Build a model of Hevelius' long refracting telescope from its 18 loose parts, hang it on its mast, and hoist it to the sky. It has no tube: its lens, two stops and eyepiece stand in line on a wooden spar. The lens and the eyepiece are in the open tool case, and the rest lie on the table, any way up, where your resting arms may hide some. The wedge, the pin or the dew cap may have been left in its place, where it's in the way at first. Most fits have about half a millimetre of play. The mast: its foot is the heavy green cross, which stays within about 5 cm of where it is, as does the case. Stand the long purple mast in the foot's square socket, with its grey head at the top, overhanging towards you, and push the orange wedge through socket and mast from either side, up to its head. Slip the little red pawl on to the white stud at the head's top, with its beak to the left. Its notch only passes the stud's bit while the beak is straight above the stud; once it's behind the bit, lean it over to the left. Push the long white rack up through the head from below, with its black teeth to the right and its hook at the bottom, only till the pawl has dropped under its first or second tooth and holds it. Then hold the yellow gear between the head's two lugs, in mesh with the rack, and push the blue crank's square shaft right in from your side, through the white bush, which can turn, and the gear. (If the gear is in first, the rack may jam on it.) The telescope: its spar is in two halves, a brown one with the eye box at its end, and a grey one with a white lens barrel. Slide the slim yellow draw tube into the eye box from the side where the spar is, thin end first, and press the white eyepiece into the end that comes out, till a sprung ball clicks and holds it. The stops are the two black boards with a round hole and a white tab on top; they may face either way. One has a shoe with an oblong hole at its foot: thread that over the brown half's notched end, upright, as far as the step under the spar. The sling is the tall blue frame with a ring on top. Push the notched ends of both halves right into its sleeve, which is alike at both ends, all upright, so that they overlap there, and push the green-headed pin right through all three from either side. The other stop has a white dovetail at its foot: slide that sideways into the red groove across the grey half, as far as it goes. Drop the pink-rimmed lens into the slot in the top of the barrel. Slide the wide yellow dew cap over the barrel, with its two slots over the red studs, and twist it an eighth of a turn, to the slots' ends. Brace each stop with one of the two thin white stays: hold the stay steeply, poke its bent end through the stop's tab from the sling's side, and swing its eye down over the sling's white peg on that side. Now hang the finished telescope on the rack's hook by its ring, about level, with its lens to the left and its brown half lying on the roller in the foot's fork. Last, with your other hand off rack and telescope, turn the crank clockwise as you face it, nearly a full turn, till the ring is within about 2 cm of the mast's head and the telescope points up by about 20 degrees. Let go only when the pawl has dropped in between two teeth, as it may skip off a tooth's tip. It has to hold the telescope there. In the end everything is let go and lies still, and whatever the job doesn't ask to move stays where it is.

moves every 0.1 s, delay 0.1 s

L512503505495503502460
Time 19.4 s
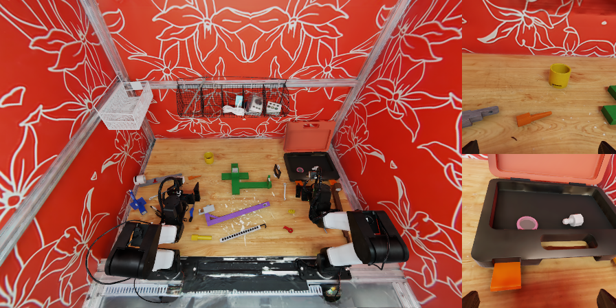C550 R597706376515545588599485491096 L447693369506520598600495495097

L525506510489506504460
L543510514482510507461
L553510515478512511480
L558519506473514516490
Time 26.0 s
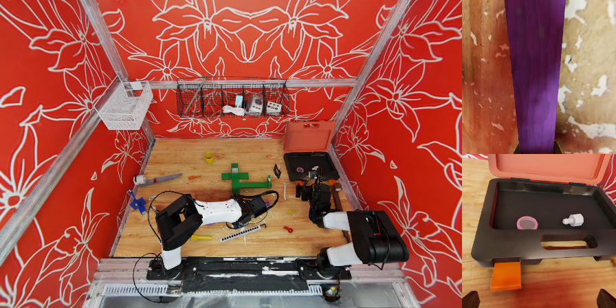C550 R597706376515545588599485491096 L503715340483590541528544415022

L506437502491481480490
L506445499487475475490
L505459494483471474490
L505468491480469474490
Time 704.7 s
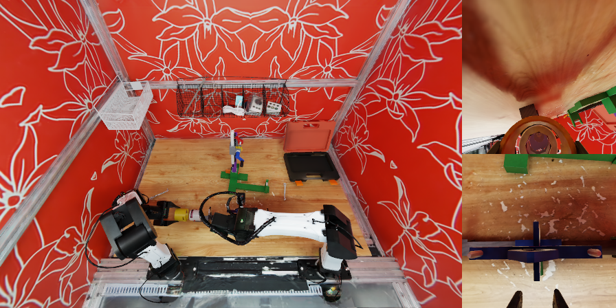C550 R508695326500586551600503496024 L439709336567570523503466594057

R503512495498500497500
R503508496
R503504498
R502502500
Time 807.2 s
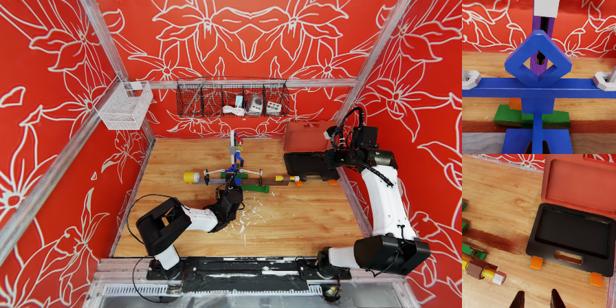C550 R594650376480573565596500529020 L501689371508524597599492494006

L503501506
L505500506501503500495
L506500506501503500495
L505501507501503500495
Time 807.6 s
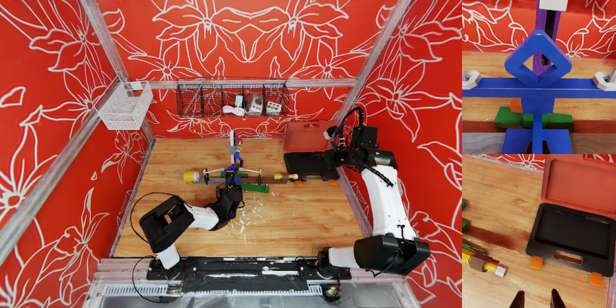C550 R594650376480573565596500529020 L501690373507523597599491495006

L504502506500503500495
L503502504500503500495
L503502502
L503502500
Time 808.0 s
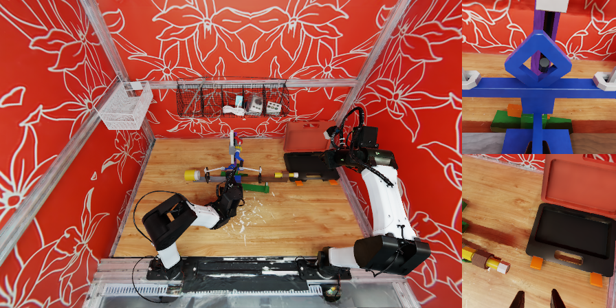C550 R594650376480573565596500529020 L501690375508523597599490494006

L503501500
L504500499
L503500499
L502500500
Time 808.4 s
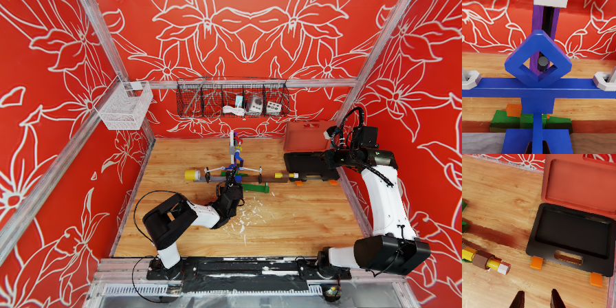C550 R594650376480573565596500529020 L502690375509523597599491493006

hold
hold
hold
hold
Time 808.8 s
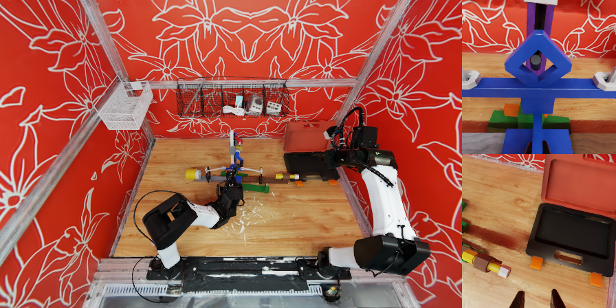C550 R594650376480573565596500529020 L502690375510523597599491492006

hold
L498500500500500502495
L497501499499501503495
L496502499499501505495
L496503499498502506495
L495505498499501506495
L495506498499501507495
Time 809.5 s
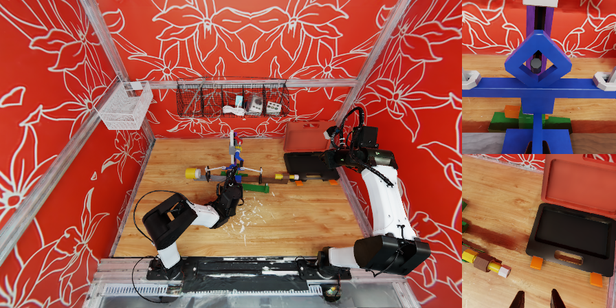C550 R594650376480573565596500529020 L502690376511523597599493491006

L495507497498501507495
L494508497498500506495
L494509497497500506495
L494509496497500506495
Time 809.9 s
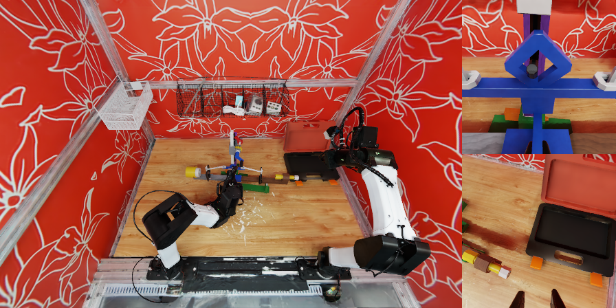C550 R594650376480573565596500529020 L502690376511523597599494490006

L494509496497500505495
L494509496497500505495
L494509496497500505495
L494509496497500505495
L495509496497500505495
L496508497498500505495
L497508498498500504495
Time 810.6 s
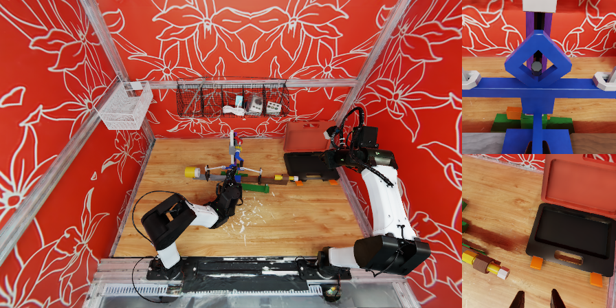C550 R594650376480573565596500529020 L501691375511525596599498490006

L499502500
hold
hold
L500501500500500500514
L500501500500500500513
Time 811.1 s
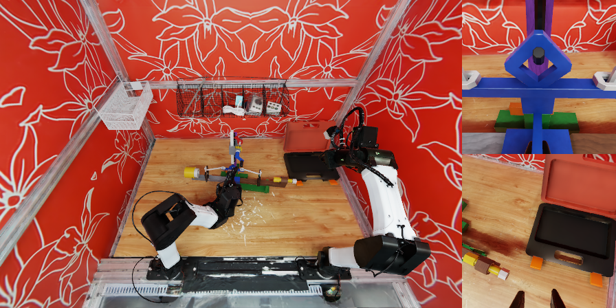C550 R594650376480573565596500529020 L501691375510525596599498490008

L500501500500500500510
L500510499497500503500
L500516498495500505500
L500516498495500505500
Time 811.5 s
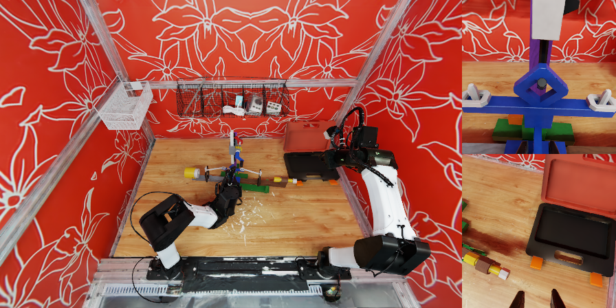C550 R594650376480573565596500529020 L501687375511520597599494490018

L501513489495501505500
L502508481496501504500
L502499473498501502500
L501490468500501500500
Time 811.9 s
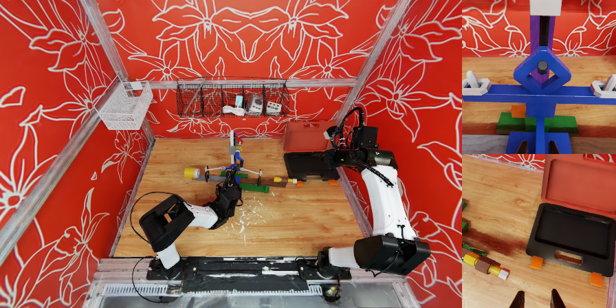C550 R594650376480573565596500529020 L501689372510524597599497490018

L504475468504500497500
L507465471506499495500
L509456472507499494500
L510450474508498493500
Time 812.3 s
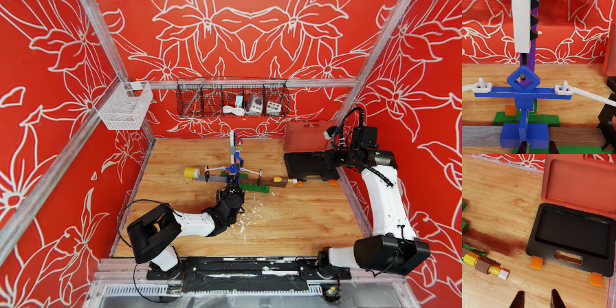C550 R594650376480573565596500529020 L504678363513516598599493488018

L509444476509497491500
L508441476509497489500
L503447477507498491500
L500453479506498492500
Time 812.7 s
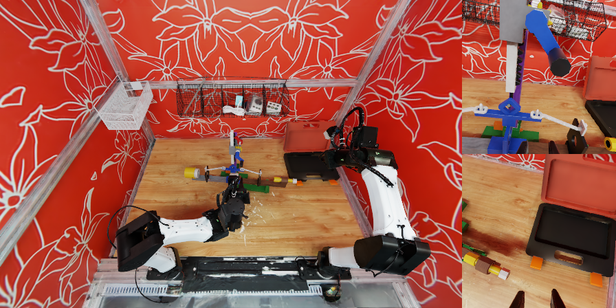C550 R594650376480573565596500529020 L508660355513505599597480488018

L499461486504498494500
L501467492503499496500
L501480496
L502490497
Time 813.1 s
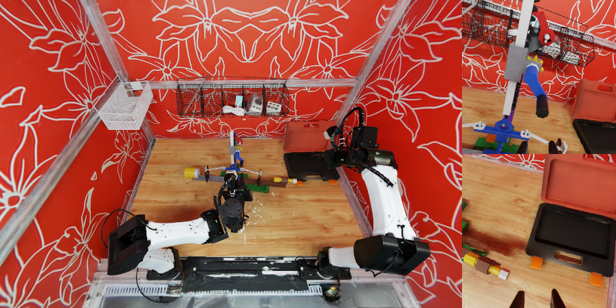C550 R594650376480573565596500529020 L507649353511499599595472490018

L503497496
L504498496500502503500
L504498496
L504498496
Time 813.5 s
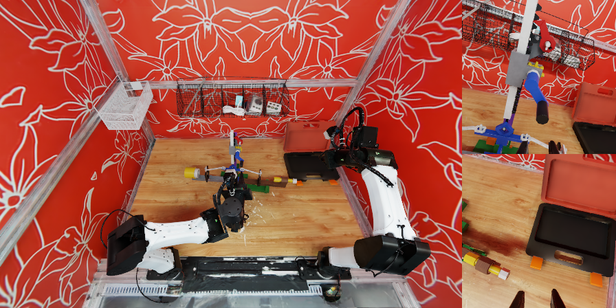C550 R594650376480573565596500529020 L507649353510499599596473490018

L503497497
L502497498
L501497499
L501498500
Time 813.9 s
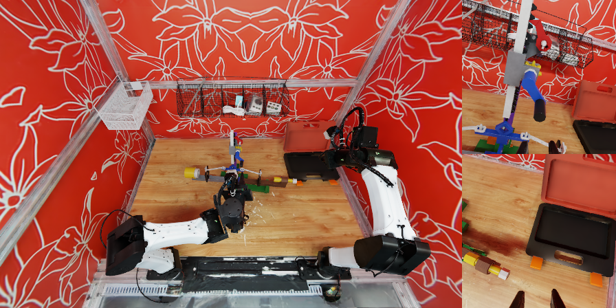C550 R594650376480573565596500529020 L508648352511499599596474489018

hold
hold
hold
L500501506500500500512
L500502511500499500512
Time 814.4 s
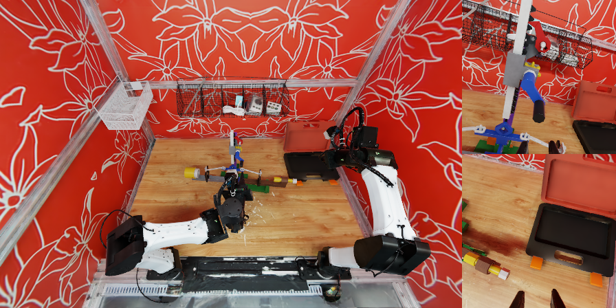C550 R594650376480573565596500529020 L508648352511499599596475489023

L501503516500500500507
L503505520
L505507521
L506507519
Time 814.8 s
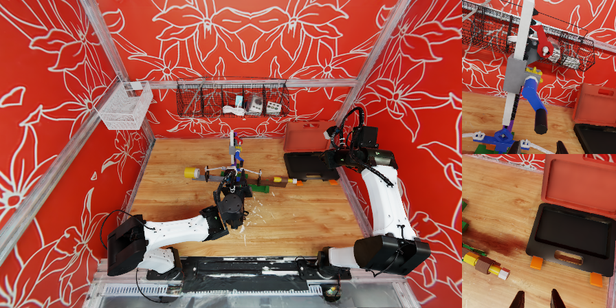C550 R594650376480573565596500529020 L508647356510499599596475490030

L505505515
L505504513
L504504513
L504505513
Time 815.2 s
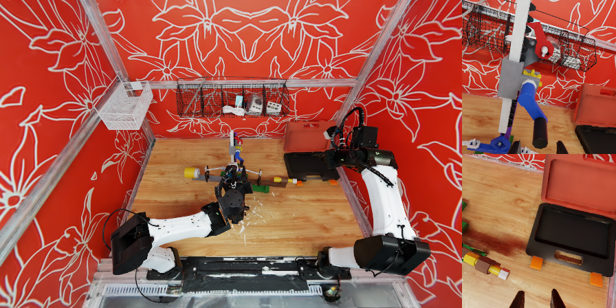C550 R594650376480573565596500529020 L508647360511499599596475489030

L503506511
L504506511
L503505512
L503505512
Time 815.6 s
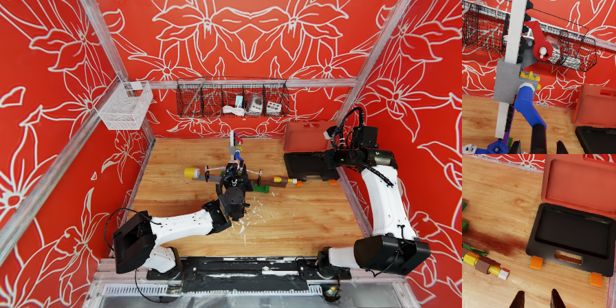C550 R594650376480573565596500529020 L509647362511499599596476489030

L502505509
L502506507
L502506506
L501506506
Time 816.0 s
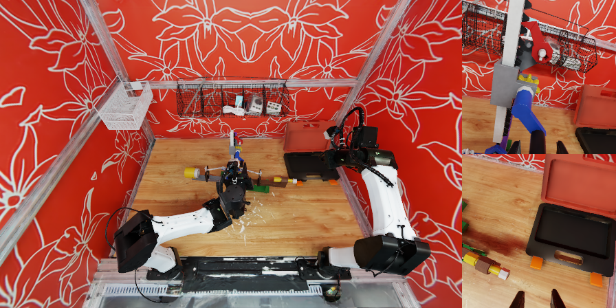C550 R594650376480573565596500529020 L509647363512499599596476488030

L501506505
L501506505
L501505504
L501502503
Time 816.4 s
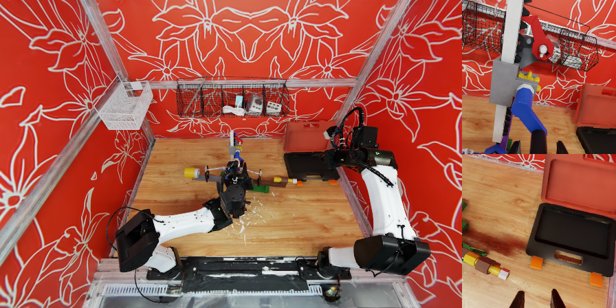C550 R594650376480573565596500529020 L509649364511500599596476489030

hold
L499498500
L500498500
hold
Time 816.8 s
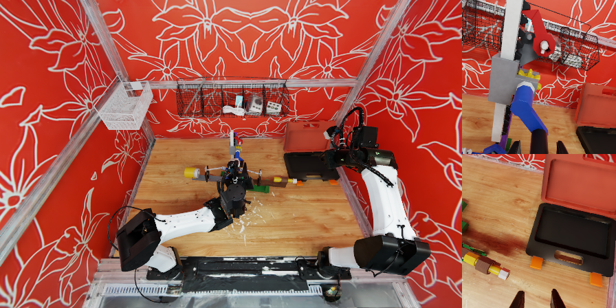C550 R594650376480573565596500529020 L509649364512500599596475489030

hold
hold
L500500500500500501470
L500500500500500501470
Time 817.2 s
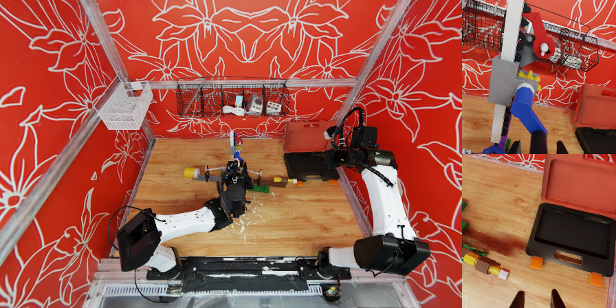C550 R594650376480573565596500529020 L510649364512499599596475489013

L500500500500500501488
L499500500500500500488
L499500500500500501488
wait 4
L497502501
L496503501
L493505502
L490506501
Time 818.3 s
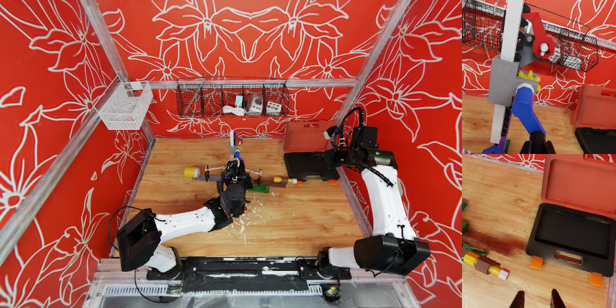C550 R594650376480573565596500529020 L509649365512499599596475488013

L488507501
L486508500
L484508500
L482507500
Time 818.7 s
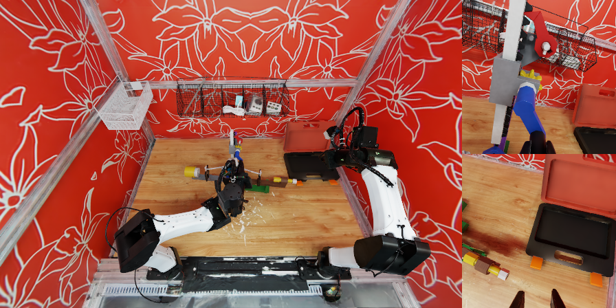C550 R594650376480573565596500529020 L508649365515499599595474485013

L480507501499497501490
L479506502499496501490
L477505502499495501490
L475503503499494501490
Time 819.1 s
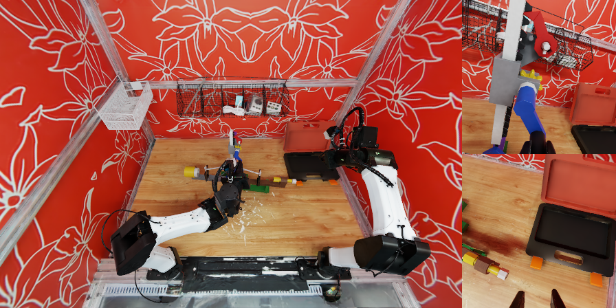C550 R594650376480573565596500529020 L508649365519498598595474482013

L473502503499494501490
L472500503499493501490
L472497503499492500490
L472494503499492499490
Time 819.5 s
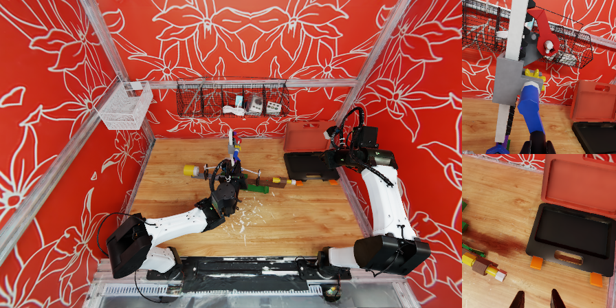C550 R594650376480573565596500529020 L506649365521500598595476480013

L472491503500491499490
L472489503500491498490
L472486504501490497490
L473483504501490497490
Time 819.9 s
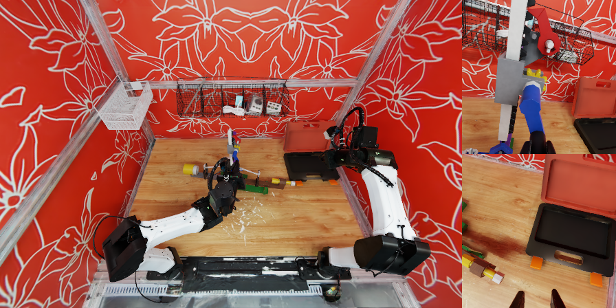C550 R594650376480573565596500529020 L504649365522502598595478479013

L474480504502490496490
L475477503502490495490
L477474502503490495490
L479472501503491494490
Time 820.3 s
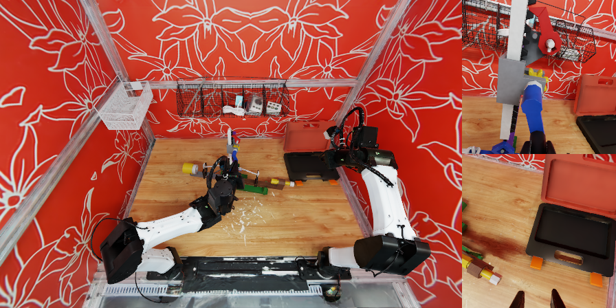C550 R594650376480573565596500529020 L504649365522504597596480479013

L480470501504491493490
L480469501504491493490
L480469500505491492490
L480469500505491492490
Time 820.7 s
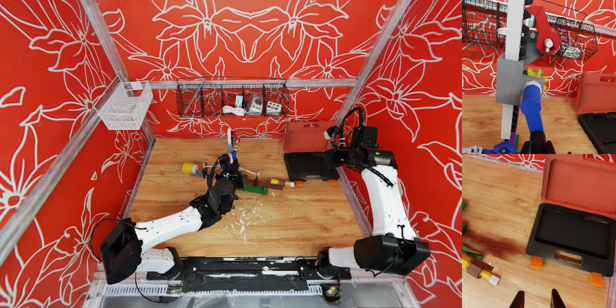C550 R594650376480573565596500529020 L504649366522506597596482480013

L480469500506491491490
L480469500506491491490
L480469500506491491490
L480469500506491491490
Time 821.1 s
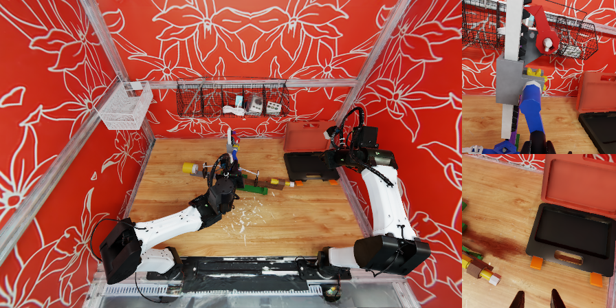C550 R594650376480573565596500529020 L504649366521507597596482480013

L480470500506491491490
L481471500506491491490
L482471501506491490490
L484472501506491490490
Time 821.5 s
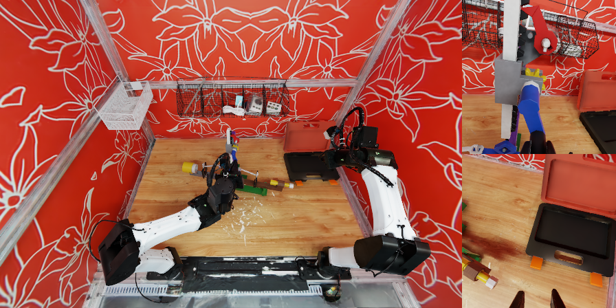C550 R594650376480573565596500529020 L503648365521507597596483480013

L484473502506492490490
L485476502506492491490
L485482503505492492490
L487482503505493492490
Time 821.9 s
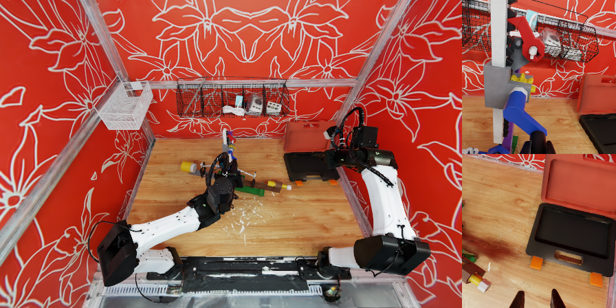C550 R594650376480573565596500529020 L502646365520506598597482482013

L489482502505494493490
L491482502505495493490
L494482501505497493490
L497483500505499493490
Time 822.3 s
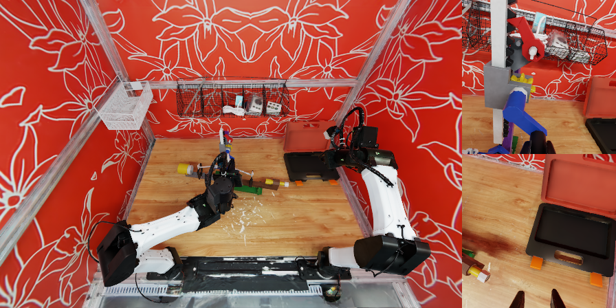C550 R594650376480573565596500529020 L499646366514506599597482487013

L500483500505500493490
L502483499505502493490
L503483499505502493490
L503483499505502493490
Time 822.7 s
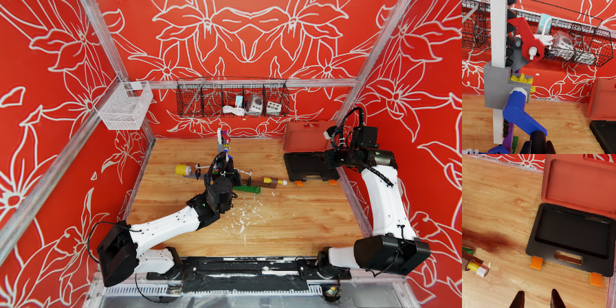C550 R594650376480573565596500529020 L498646366512506599598482489013

L503483499505502493490
L503483499505502493490
L503483499505502493490
L503483499505502493490
L503483499505502493490
L503484499505502493490
L505486498505502493490
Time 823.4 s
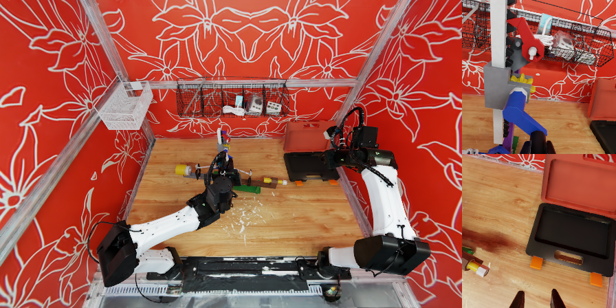C550 R594650376480573565596500529020 L498646366512506599598482489013

L508489497505502493490
L511491497505502493490
L515493497505502493490
L518494496505502493490
L522496496505502493490
L525496497505502493490
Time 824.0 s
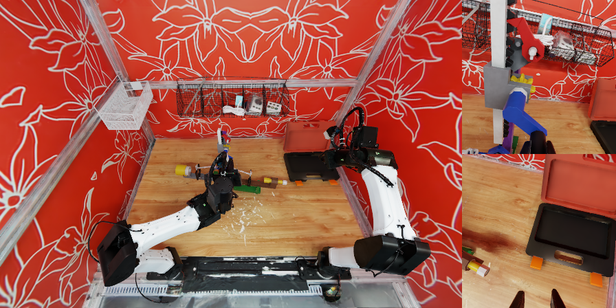C550 R594650376480573565596500529020 L499646365511506599598482490013

L528497497505503493490
L530497497505505493490
L531498496505506493490
L534499496505507494490
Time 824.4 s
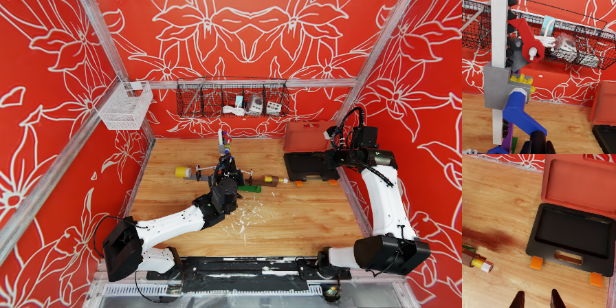C550 R594650376480573565596500529020 L501646366506505600598481495013

L535500495504508494490
L536501496504508495490
L537502495504510495490
L538503495504511495490
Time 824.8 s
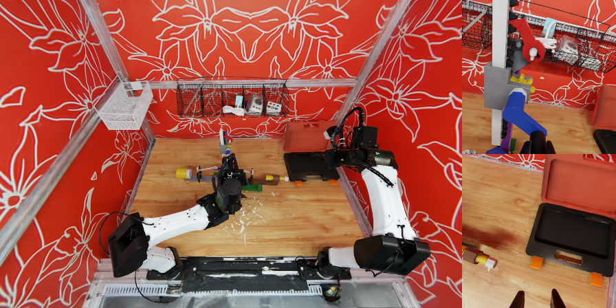C550 R594650376480573565596500529020 L502646366502504600598480498013

L538505494503512496490
L537507494503513496490
L537509493503513497490
L534510494503513497490
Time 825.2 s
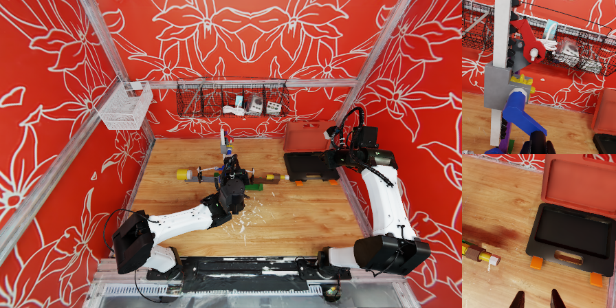C550 R594650376480573565596500529020 L503646366500502600598478500013

L531512495502513498490
L530512495502514499490
L530512495502514499490
L531512494502514499490
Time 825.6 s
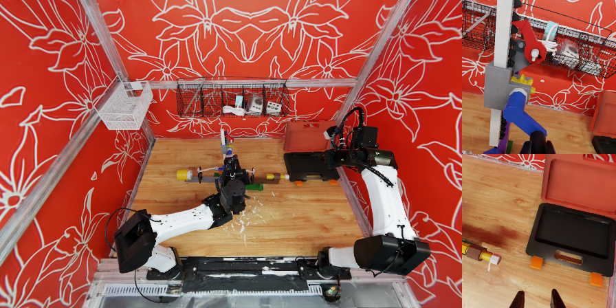C550 R594650376480573565596500529020 L504646366500502600597477500013

L532512494502515499490
L532512494502514499490
L532512494502514499490
L529512494502514500490
L526511495501514501490
L525511495500514502490
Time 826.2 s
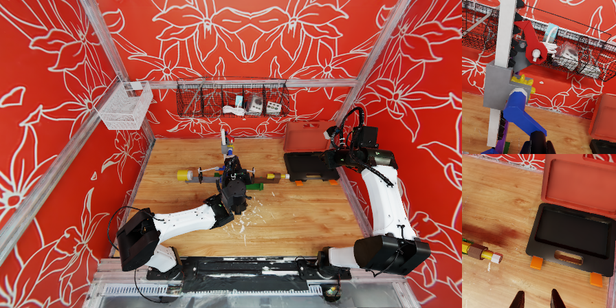C550 R594650376480573565596500529020 L505646366499500600597474501013

L524510495500514502490
L523510495500513503490
L521509496500512503490
L519508498499511503490
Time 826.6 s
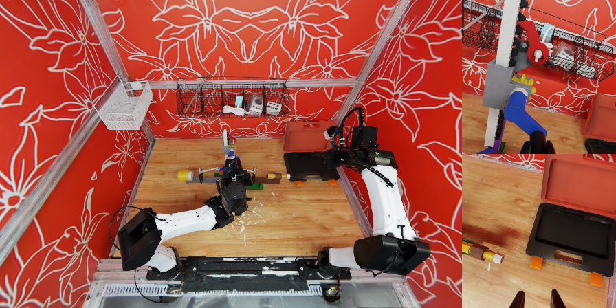C550 R594650376480573565596500529020 L506647366501498600596473498013

L518508498499510504490
L517508498499510504490
L517508498499510504490
L517508498499510504490
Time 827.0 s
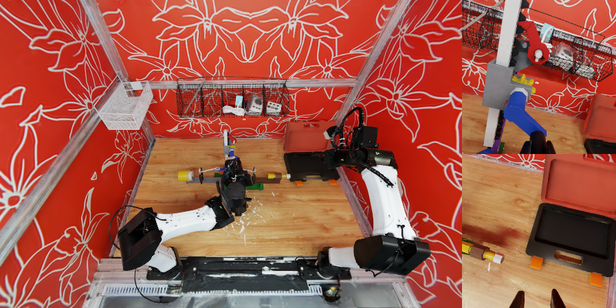C550 R594650376480573565596500529020 L506647366502498600596472498013

L516507498499509504490
L516507498498509504490
L515507498498509504490
L514507498498508503490
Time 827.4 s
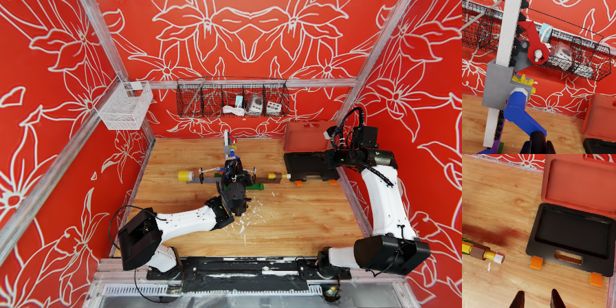C550 R594650376480573565596500529020 L507647366503498600596473496013

L513507499498507503490
L511507499498506503490
L511507499498506503490
L511507499498506503490
